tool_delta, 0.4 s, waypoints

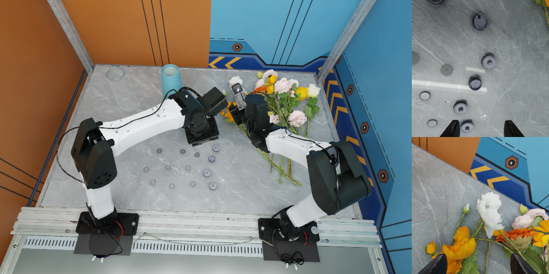R 147 681 562, -15 39 91, 88 -37 30, 59. L 18 698 404, 21 96 18, 95 -25 21, 41. Camera 837, 2 86 51, 100 -2 0

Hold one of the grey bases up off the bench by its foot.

R525560543473538525501 L481502544524493458501
